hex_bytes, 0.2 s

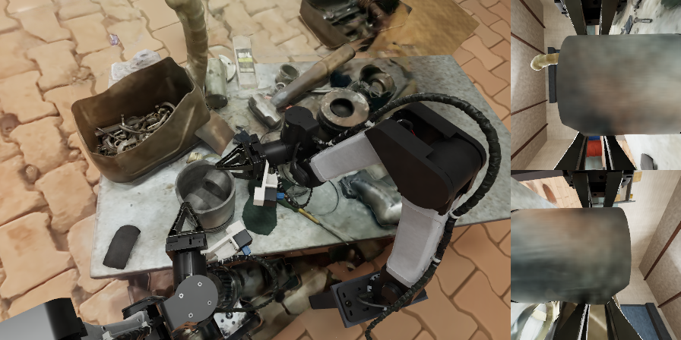R -8 502 276, -94 6 -34, -7 -100 4, 21. L -68 501 178, -17 6 98, 4 100 -6, 21. Camera 623, 11 87 48, 99 -13 0

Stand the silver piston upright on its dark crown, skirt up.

7FF7A98027F280680DFFF7FC85E7FA7EF7FD7F8FFF
